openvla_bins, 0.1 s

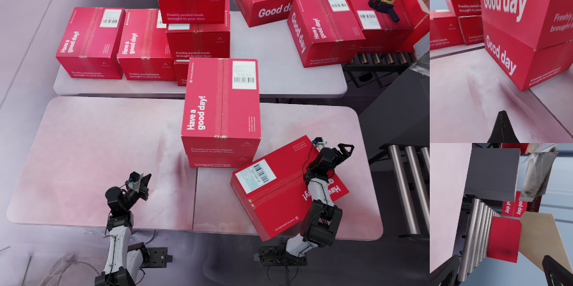R 576 43 1125, 86 -33 38, 17 -53 -83, 94. L -284 144 1096, 46 -64 61, 88 43 -21, 0. Camera 1248, 1 -42 -91

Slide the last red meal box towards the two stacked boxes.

126 129 127 128 128 128 254 128 128 128 128 128 128 0
